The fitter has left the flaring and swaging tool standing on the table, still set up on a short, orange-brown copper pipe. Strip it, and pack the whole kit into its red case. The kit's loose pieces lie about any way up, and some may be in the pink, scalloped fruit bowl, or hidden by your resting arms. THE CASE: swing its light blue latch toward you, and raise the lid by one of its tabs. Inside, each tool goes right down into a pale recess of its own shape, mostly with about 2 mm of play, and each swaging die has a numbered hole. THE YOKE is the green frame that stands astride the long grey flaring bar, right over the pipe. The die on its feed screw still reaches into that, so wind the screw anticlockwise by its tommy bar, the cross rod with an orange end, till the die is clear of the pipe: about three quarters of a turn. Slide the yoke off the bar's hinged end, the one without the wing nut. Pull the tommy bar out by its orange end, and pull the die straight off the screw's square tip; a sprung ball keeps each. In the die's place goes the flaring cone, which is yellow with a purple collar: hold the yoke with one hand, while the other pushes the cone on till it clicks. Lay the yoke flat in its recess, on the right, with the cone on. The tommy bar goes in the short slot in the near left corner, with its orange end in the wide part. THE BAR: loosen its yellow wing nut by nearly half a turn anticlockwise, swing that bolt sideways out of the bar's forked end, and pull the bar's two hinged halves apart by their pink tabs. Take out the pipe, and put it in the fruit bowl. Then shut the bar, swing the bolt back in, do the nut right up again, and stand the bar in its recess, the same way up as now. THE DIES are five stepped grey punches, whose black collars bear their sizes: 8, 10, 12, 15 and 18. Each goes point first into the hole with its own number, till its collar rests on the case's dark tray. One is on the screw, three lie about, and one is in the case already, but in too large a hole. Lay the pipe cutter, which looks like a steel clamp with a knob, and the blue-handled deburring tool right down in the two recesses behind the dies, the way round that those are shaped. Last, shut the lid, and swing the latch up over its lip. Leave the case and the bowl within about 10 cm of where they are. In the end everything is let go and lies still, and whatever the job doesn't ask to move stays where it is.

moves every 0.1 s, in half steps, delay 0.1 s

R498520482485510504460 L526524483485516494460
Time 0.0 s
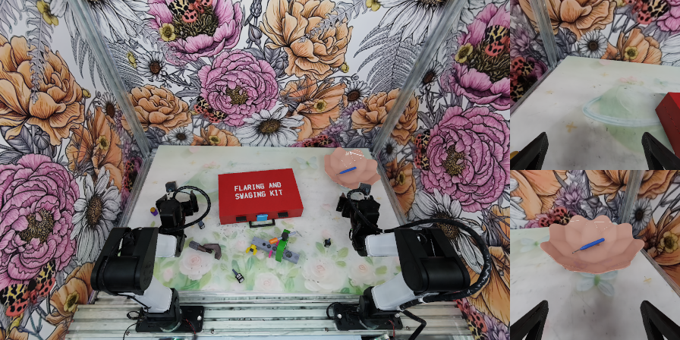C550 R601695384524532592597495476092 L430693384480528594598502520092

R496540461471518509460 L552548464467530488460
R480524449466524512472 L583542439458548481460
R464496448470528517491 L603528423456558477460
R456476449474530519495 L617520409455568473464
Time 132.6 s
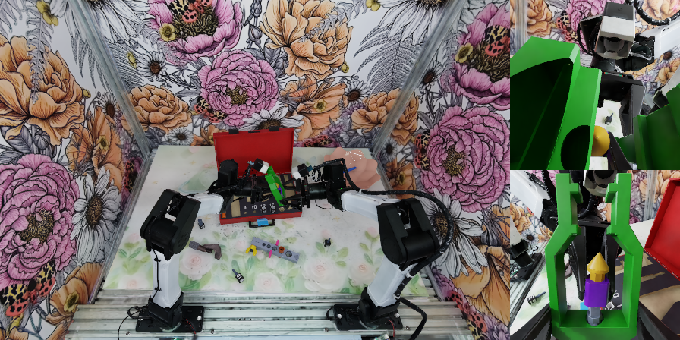C550 R527676374402520503507520598076 L525673376600509500503467406021

R504508500 L499494508504496498490
R504506502 L500494504
R505508507498506498490 L500494496
R503508506 L500494496
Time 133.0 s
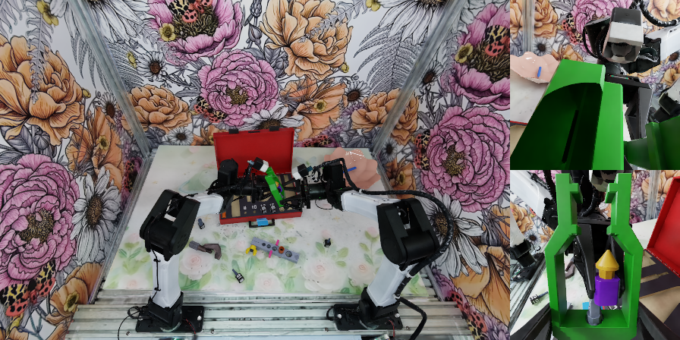C550 R527676373402519502506521598076 L525673378600509504506468405021

R503508506 L500494496
R503508506 L500496496
R504508504 L500496496
R504508504 L501498494
R504508504 L500500496
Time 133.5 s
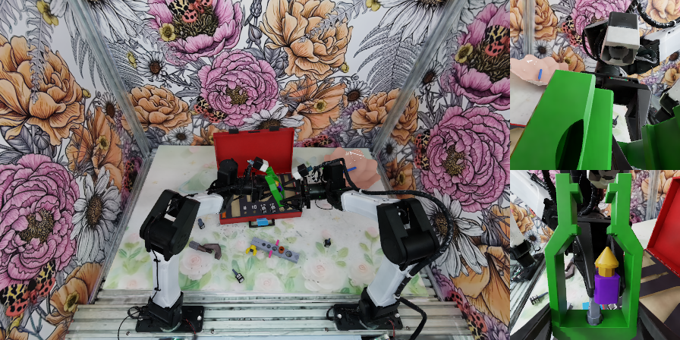C550 R527677373402519502506522597076 L525672378600508504506470405021

R503506506
R503502506 L500502496
R503502506
R504502504
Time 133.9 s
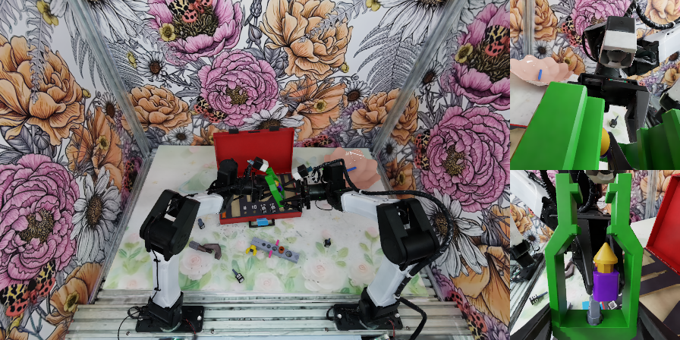C550 R527677373402520503507522597076 L525672378600508504506470405021

hold
hold
hold
hold
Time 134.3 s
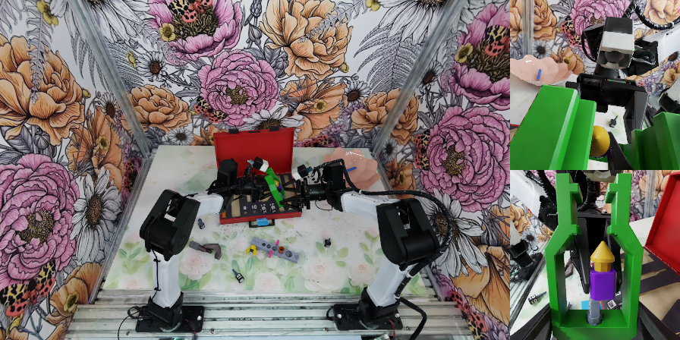C550 R527678373402520503508522597076 L525672377600508503506470405021

hold
hold
L494494495495494509490
L489484491492490519490
L493488489492490517490
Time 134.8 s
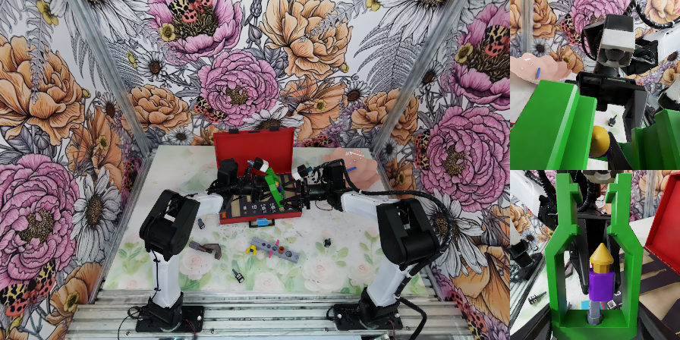C550 R527678373402520503508522597076 L525673377599510503507468406021

L497494494499492512490
L502506496504496504490
R500506500 L506510497
R500506500 L506508497
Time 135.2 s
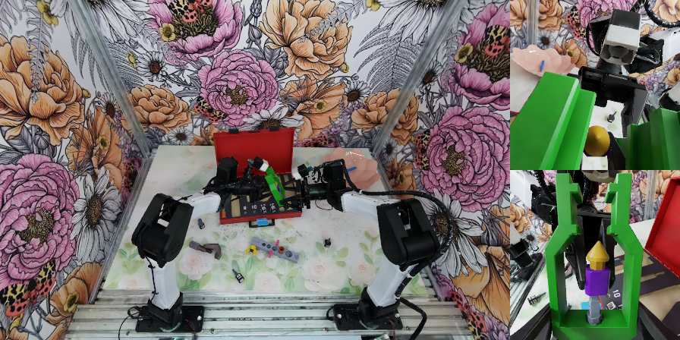C550 R527677373402519503507521598076 L523672376599515506511465407021

R500504500 L506508497
R500504500 L504508496
R500504500 L505508494
R500504500 L505508494
R500504500 L505508494
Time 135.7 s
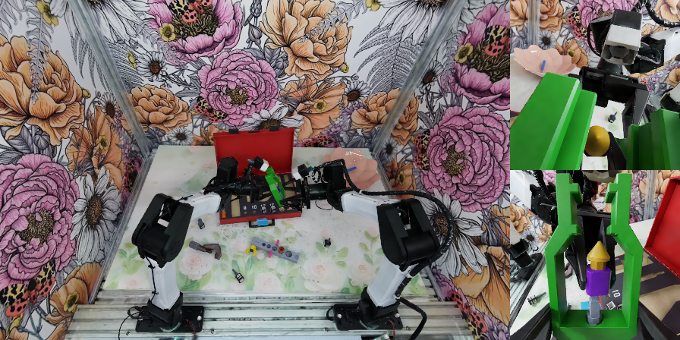C550 R527677373402520503507521597076 L523672376599516507512466407021

L505506494
L504504496
L502500496
hold
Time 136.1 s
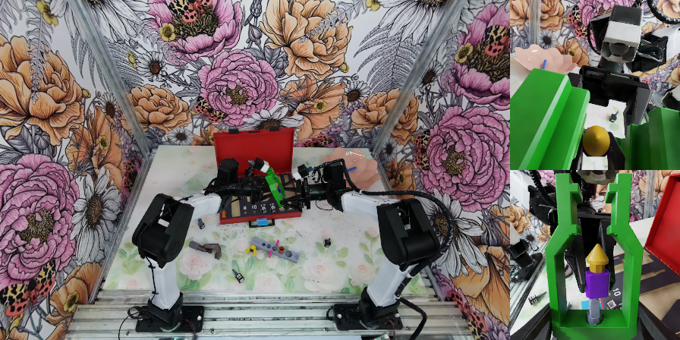C550 R527677373402520503508522597076 L524673376598516508513467407021

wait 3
L502502496
L504504496
L507508495
L507508495
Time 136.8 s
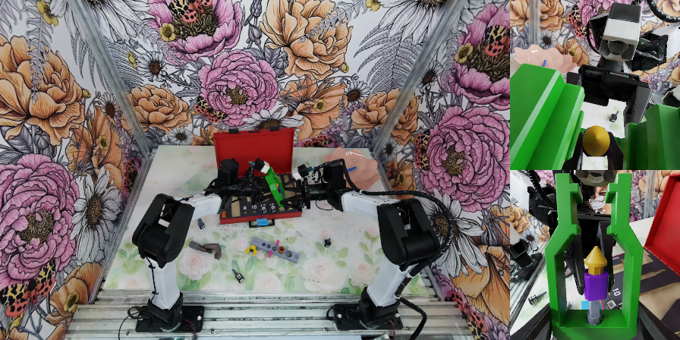C550 R527677373402520503508522597076 L524673376598516508513467406021

L507510495
L506512497
L504510498
L504510500
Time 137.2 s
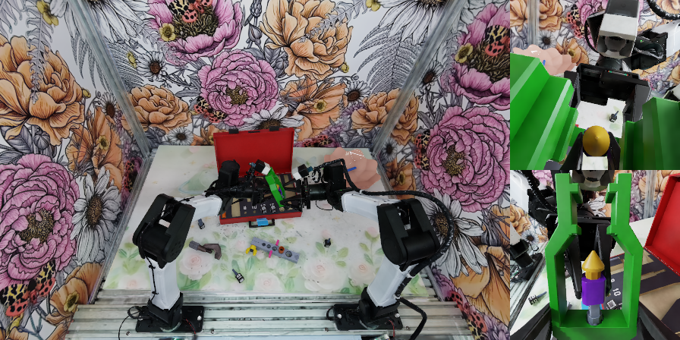C550 R527677373402520503508522597076 L525674375598516508513468406021

L504510500
L504510500
L504510500
L504510500
L504510498
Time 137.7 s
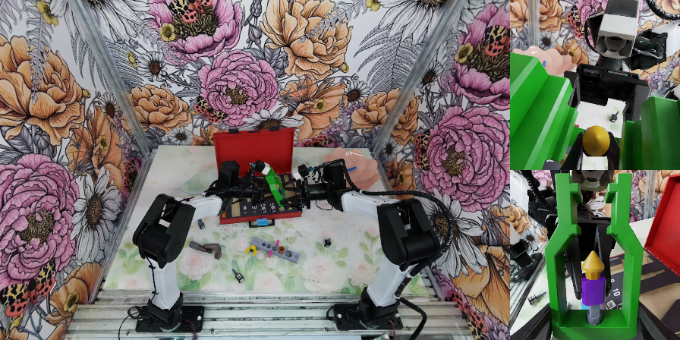C550 R527677374402520503508522597076 L525674375598515508513469406021

L502510498
L502508498
L500508498494500501490
L500508498494500501490
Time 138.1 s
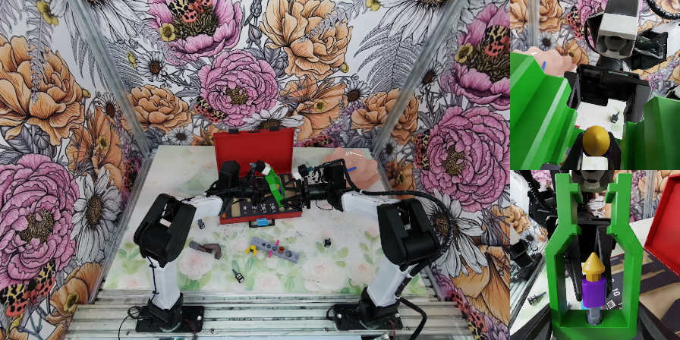C550 R527677374402520504508522597076 L525674375598515508513469406021

L500506498
L500506498
L500506498
L500506498
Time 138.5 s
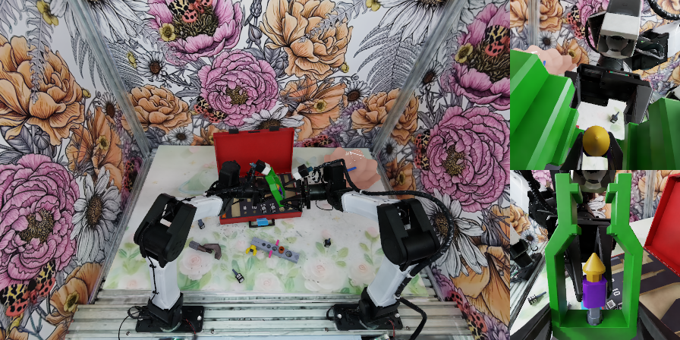C550 R527677374402520504508522597076 L525674375598515508513468406021

L500506498
L500504498
L498504498
L498504498
L500504498
L500504498
L498504498
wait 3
L500506498
L502510496
L507518493
L511526491
R500496502 L515530490
R500492502 L515532490
R500490502 L517534488
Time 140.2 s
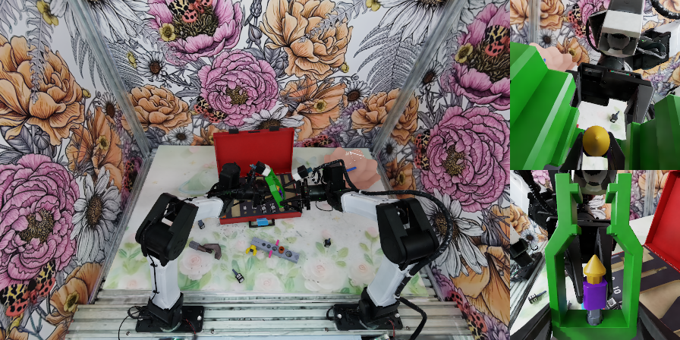C550 R527679373402521503508523597076 L525676375599515509513467407021

R500488502 L520536486
R500484502 L520538484
R498482502 L522542482
R496480502 L522542480
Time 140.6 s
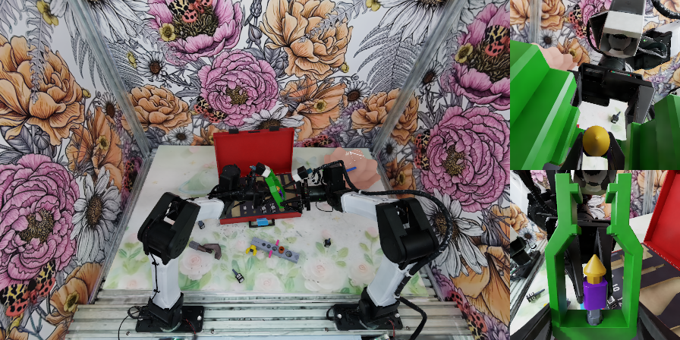C550 R527680374403522504509522597076 L526677375599514510514466407021

R496478502 L522540480501504506490
R496474500504496504490 L520536480501504506490
R496472500503496506490 L520534480501504506490
R494472499503496506490 L520534480501506506490
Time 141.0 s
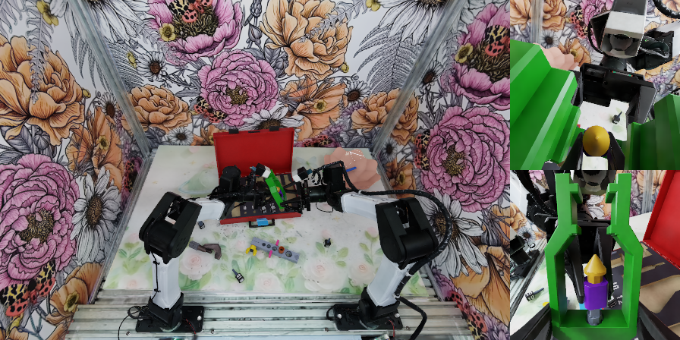C550 R528681374403523505510522597076 L526678376599513511515466407021

R494472499503496506490 L519534478501506506490
R494472499503496506490 L519534478501506506490
R494472499503496506490 L518534480501506506490
R494472499503496506490 L518534480501506506490
R494472499503496506490 L521538476501506506490
R494472499503496506490 L525544475501506506490
R494472499503496506490 L527548475501506506490
R494472499501496506490 L527550473501506506490
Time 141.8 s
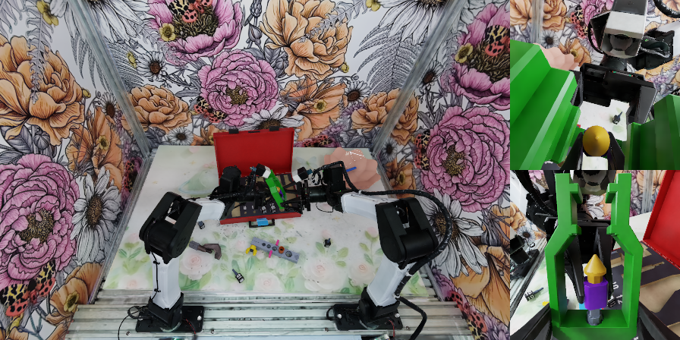C550 R528681374403523505510522597076 L526679376599513511515467407021

R492468499501496506490 L525546473499506506490
R490466499501496506490 L523544472499506506490
R490464499501496506490 L523542474501506506490
R490464501503496506490 L523542474501506508490
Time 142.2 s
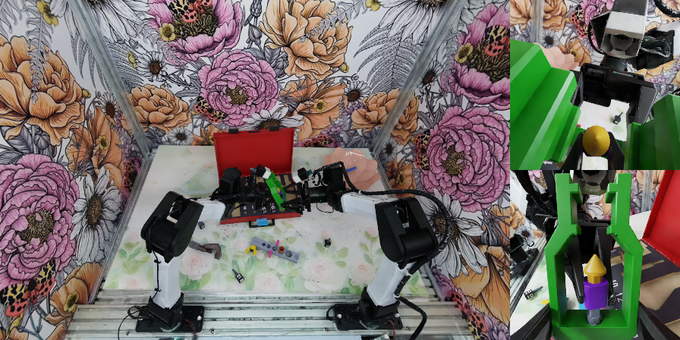C550 R528682374403523505510522597076 L526679376599513511515466407021

R490462499503496508490 L523540474501506508490
R490462499501496508490 L523540474501506508490
R490462499501496508490 L523540474501506508490
R490462499503496508490 L523540474501506508490
R490462499503496508490 L519534478501506506490
R490462499503496508490 L516528482502506504490
R490462499501496508490 L510518487500508502490
R490462499501496508490 L503506492500508500490
R490462499503496508490 L496494498500508498490
R490462501503496508490 L492482501501510494490
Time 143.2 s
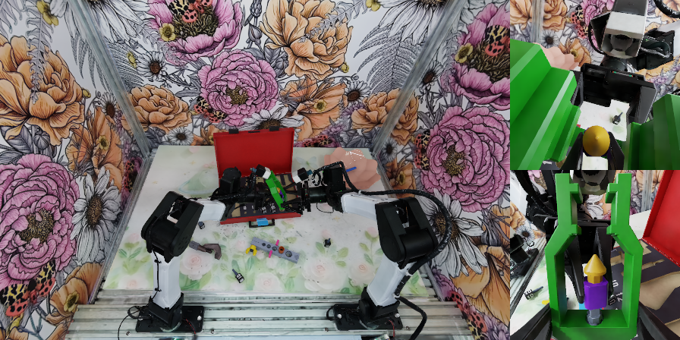C550 R528682374403523505510523597076 L526679376599513511514466407021

R492464501505496507490 L485470506502508496490
R494466499507496507490 L483460510502506496490
R496470500507496505490 L485464508504506496490
R498474498509496505490 L487470507506504497490
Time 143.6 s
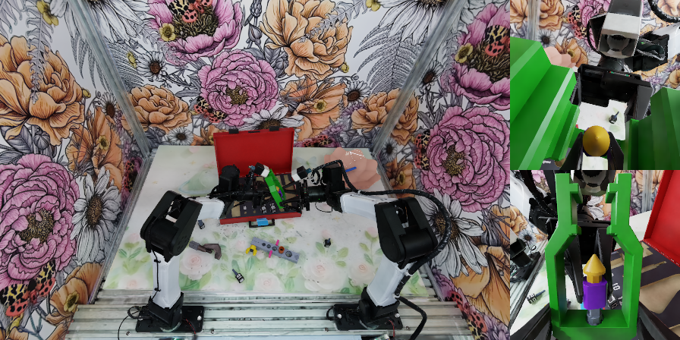C550 R527680374403522504510525596076 L525678376599512507511464407021

R500480498508496503490 L489474507506500497490
R502486498506498501490 L491476507506498499490
R502488498506498501490 L491476507506498499490
R502488498506498501490 L491478507506498499490
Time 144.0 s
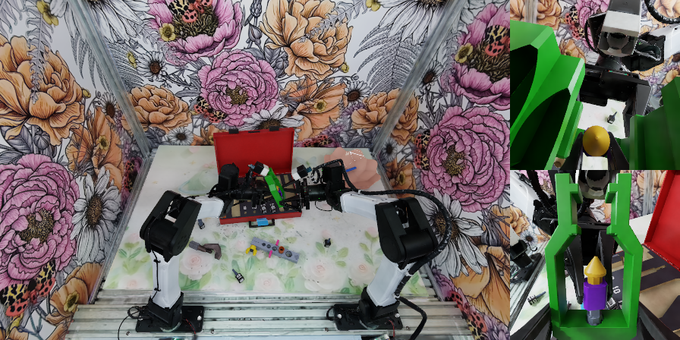C550 R527679374402521504509524597076 L525677376599511506509464407021

R502494498 L491482507
L491490507
R500508496 L495498506
R500510496 L496500504
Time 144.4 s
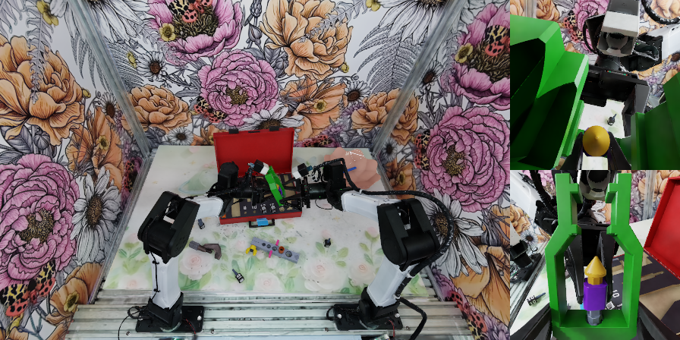C550 R527676374402520504508521597076 L525674376599510505509467406021

R500510496 L496500504
R502510498 L496500504
R502508498 L498500504
R500508498 L497500506
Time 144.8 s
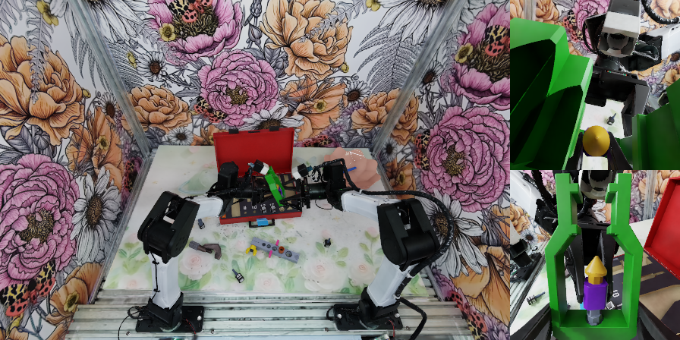C550 R527677374402520504508520598076 L525674375599510505508466406021

R500508498 L497500506
R500508498 L497498506
R500506498 L497498506
R500506498 L497498506
R500506498 L498498504
R502506500 L498500504
R500506498 L498500504
R500506498 L498498504
R500506498 L498500504
R500506498 L500500504
R500506498 L500498504
R500506498 L491480507505494509490
R502506500 L487458509510488519490
R502506500 L491466505510490517490
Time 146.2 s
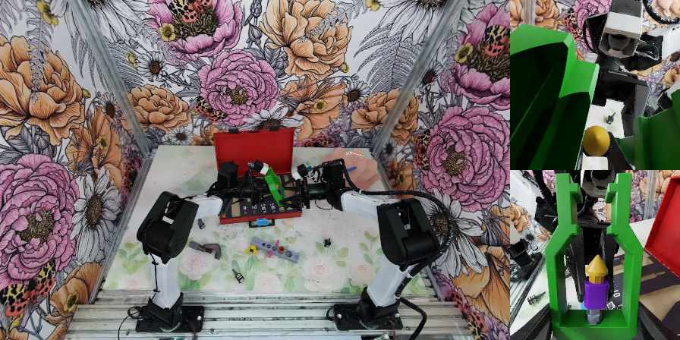C550 R526677373402520503507520598076 L524674375599513505510465407021

R502506500 L498478504511492511490
R502508502 L510500497509500505490
R502508502 L521506492508504501490
R502508502 L521500490510504499490
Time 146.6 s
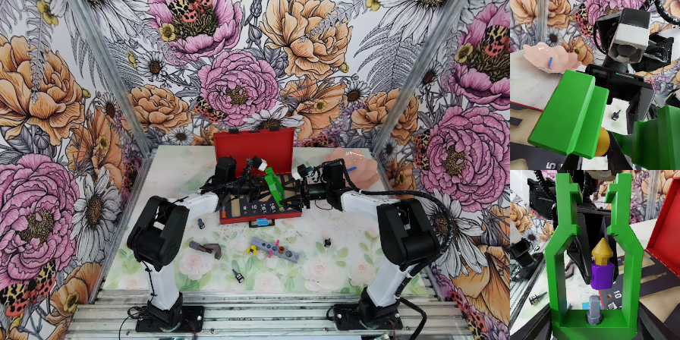C550 R526677373402519502506521598076 L521672377597520512518466408021

R502506502 L521496492510506497490
R502506504 L519496492510506497490
R500504504 L519496492510506497490
R500504504 L519496492510506497490
R500504502 L519496492510506497490
R500504502 L517496492510506497490
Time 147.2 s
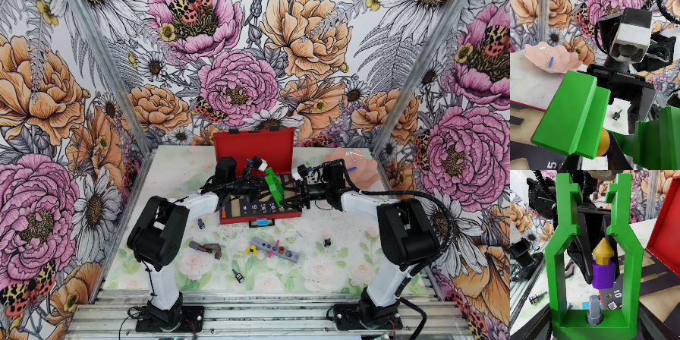C550 R526677373402520502506521598076 L522672377597520512518467407021

R500504502 L513498495508504499490
R500504502 L508498497
L506498497
L504496496
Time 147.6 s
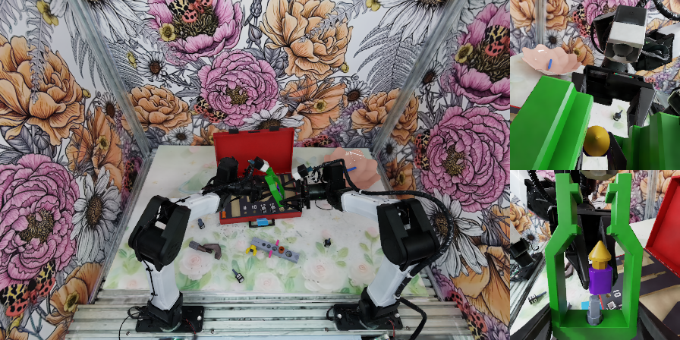C550 R527677373402520503507521598076 L523672377597519512517470406021

L504496496
L504496496
L502496496
L502496496
L502496496
L502496496
L502496496
L502496496
L502496498
L502496498
L502496498
L502496498
L502496498
L502496498
L503496494
L505498491
L505498493
L503498492
L501498494
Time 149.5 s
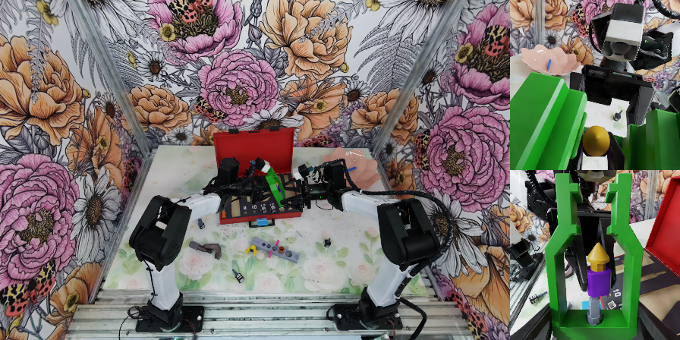C550 R527677373402519502507521598076 L524672376597519511517470406021

L501498494
L501498494
L500498496
L500498496
L500498496
L503498492
L503496490
L503494494
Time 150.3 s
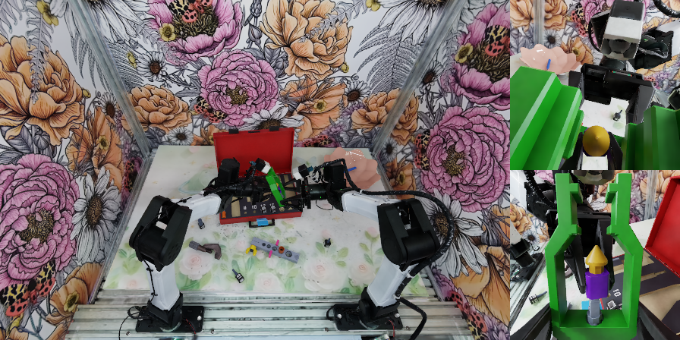C550 R527677373402520503507521597076 L524673376597520511517470406021

L500490496
L500488498
L500488498
L500488498
L500488498
L500488498
L500488498
L502492496
L504494496
L504496496
L506500497
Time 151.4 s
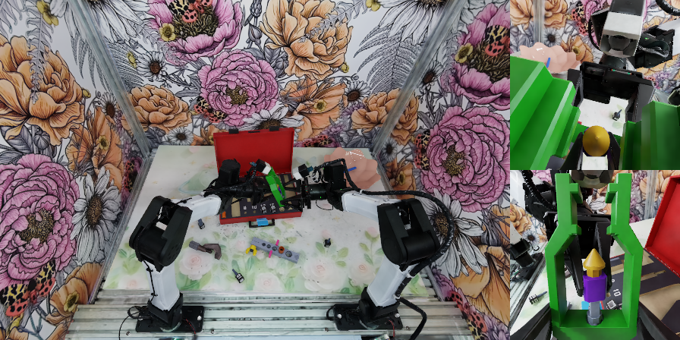C550 R527677373402520503507521597076 L524674375597520511517469406021

L509502495
L511504495
L511502495
L511502495
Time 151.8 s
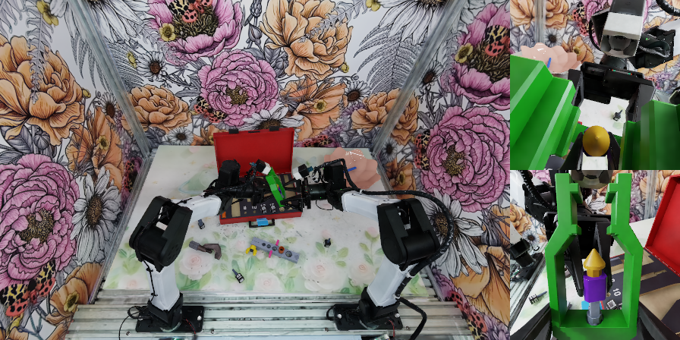C550 R527677373402520503507522597076 L524674375597520512518470406021

L511502493
L509502493
L509502493
L509502493
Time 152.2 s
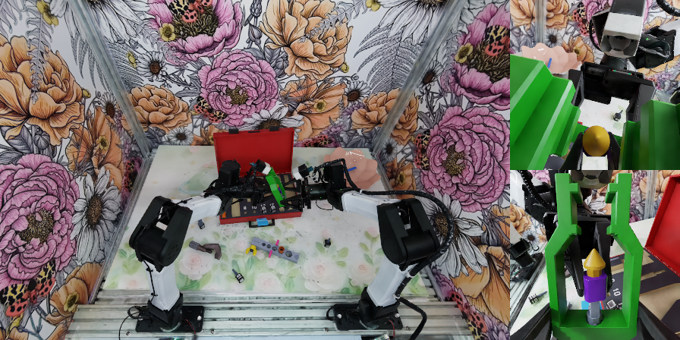C550 R527677373402520503507522597076 L524674376597520513518470406021

L509502493
L509502493
L504496496497516492490
L502492500492528483490
L496478504494528483490
L489466511495522487490
L486468513499512492490
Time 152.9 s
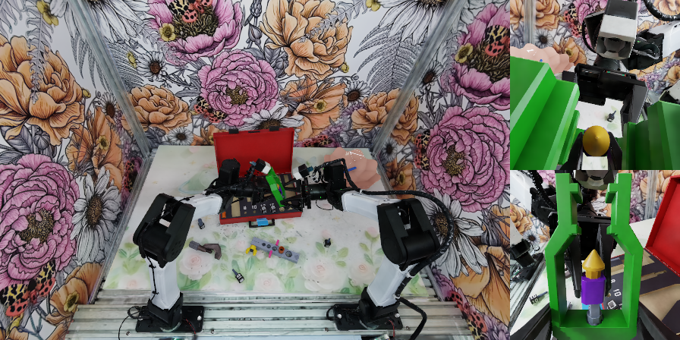C550 R527677373402519502507521597076 L525673375599515505510466406021

L488474513501508494490
R502510496 L490482513500506496490
R502510496 L490482513502506496490
R502510496 L490482513502506496490
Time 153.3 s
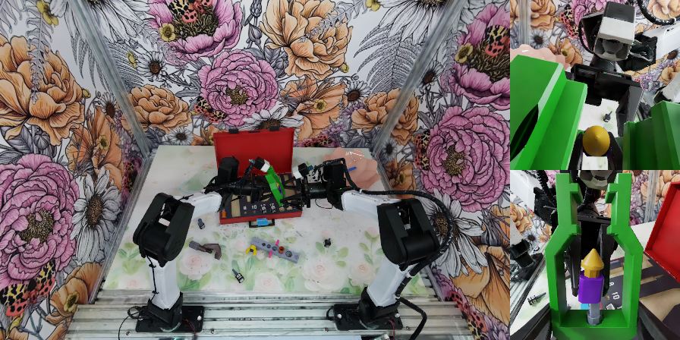C550 R527676374402518502506519598076 L524671375599514502507465407021

R502510496 L492482513504504496490
R502510496 L494484513505504494490
R502512496494502497490 L497488512506502497490
R503512494494502497490 L499492508506500497490
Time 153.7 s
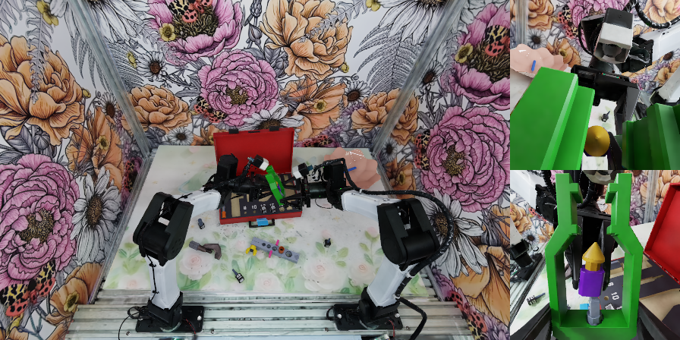C550 R527675374402518503506519598076 L523670375599514499504463407021

R503510494494502497490 L499494508506498499490
R503510494494500499490 L501494506
R503510494494500499490 L502496504
R503512494 L504500504506494499490
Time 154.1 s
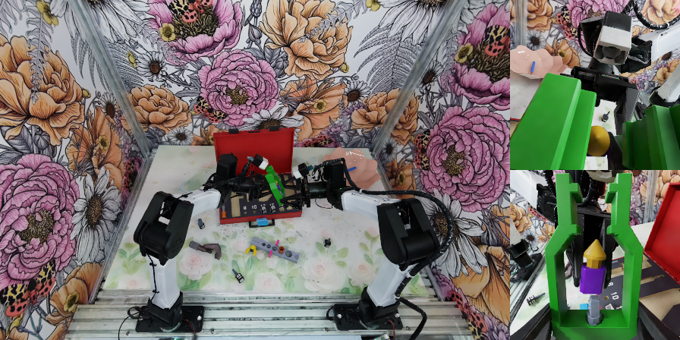C550 R527675374402518503506519598076 L523670376599513499504464407021

R503512494494500497490 L504508502508490497490
R503512494492500497490 L506512501506488497490
R503514494492502497490 L506522499504486498490
R503512494492502497490 L506528497502484500490
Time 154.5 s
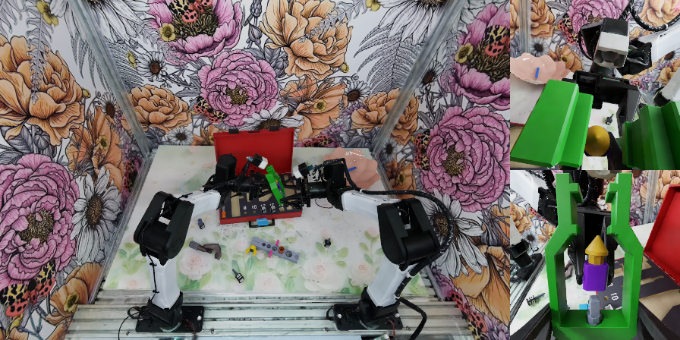C550 R527675374402518503506519598076 L523669377599511502505469405021

R503512494494502497490 L509530495502484500490
R502510496 L509530493498486502490
R500506498 L507526493494490503490
L507524493492492503490
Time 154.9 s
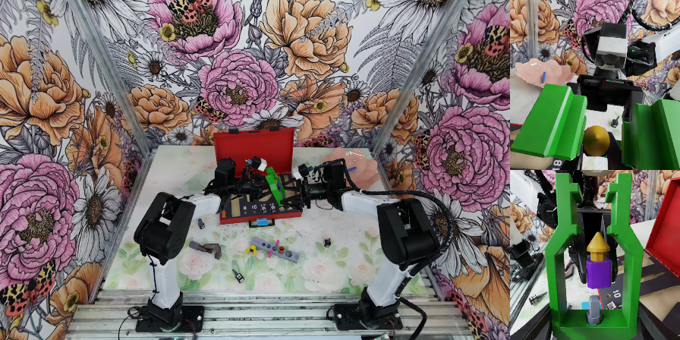C550 R527676373402519502506521598076 L523670377599509507509474404021

L507524493492494503490
L507524493492494503490
L507524493492494503490
L507524491491496505490
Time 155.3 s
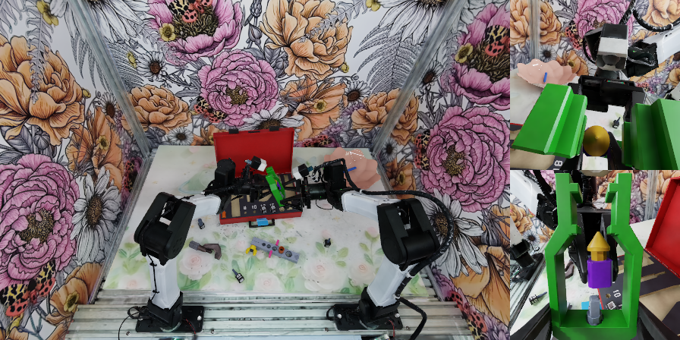C550 R527677373402519503507521597076 L523670377599508508510474404021

L507520491491498505490
L507518491494500503490
L505518489494500503490
L505516489494500503490
